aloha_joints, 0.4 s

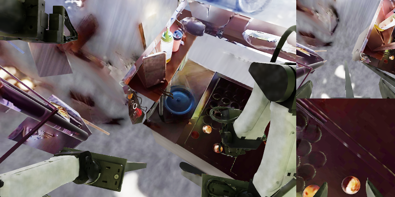R joints 6 141 24 31 21 77, 194 -266 86, 11 -33 -94, -95 -31 0, 52. L joints 13 78 98 -85 7 11, 274 273 581, 45 -2 -90, 1 -100 3, 92. Camera 61 4 829, 36 15 -92, 17 -98 -9
[0.222, 1.359, 1.719, -1.491, 0.127, 0.185, 1.00, 0.105, 2.463, 0.427, 0.534, 0.359, 1.351, 0.57]

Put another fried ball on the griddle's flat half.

[0.222, 1.359, 1.719, -1.491, 0.127, 0.185, 1.00, 0.293, 2.504, 0.468, 0.425, 0.382, 1.669, 0.57]
